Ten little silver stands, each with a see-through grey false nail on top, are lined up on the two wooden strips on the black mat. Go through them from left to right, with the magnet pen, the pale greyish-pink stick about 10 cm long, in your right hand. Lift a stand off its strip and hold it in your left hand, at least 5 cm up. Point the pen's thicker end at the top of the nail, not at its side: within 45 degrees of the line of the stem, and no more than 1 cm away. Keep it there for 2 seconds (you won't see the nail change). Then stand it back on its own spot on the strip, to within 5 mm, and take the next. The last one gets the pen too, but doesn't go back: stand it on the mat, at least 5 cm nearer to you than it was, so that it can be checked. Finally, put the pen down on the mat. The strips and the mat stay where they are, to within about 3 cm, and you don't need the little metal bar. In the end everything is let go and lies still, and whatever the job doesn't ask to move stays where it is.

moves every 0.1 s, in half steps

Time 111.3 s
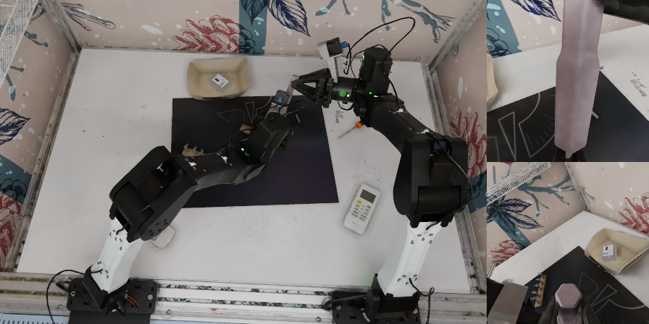C566 R534677382405515527531547583019 L529702373536543583592501460005

hold
hold
hold
hold
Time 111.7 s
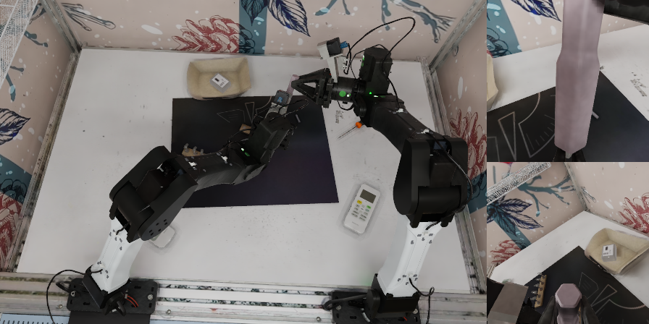C566 R534677382405515527531547583019 L529702373536543583592501460005

hold
hold
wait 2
L482496495
L464492492
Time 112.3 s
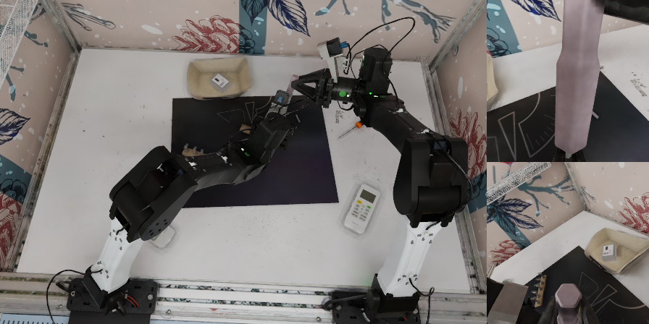C566 R534677382405515527531547583019 L529703373535544583592501460005

L429502486496500500500
L401498487494502500500
L392476490496502496500
L398464497498502494500
